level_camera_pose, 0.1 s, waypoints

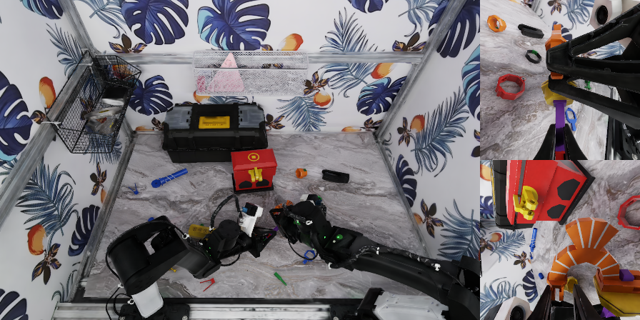R 106 746 382, -50 56 66, 48 81 -33, 23. L 96 795 344, 88 27 39, 47 -56 -68, 9. Camera 900, 0 78 63, 100 0 0
R526687346450556566548581467023 L524699336588527539547444432009

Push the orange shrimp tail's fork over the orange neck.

R527686345450555567547582467023 L524699336588528539548444432000
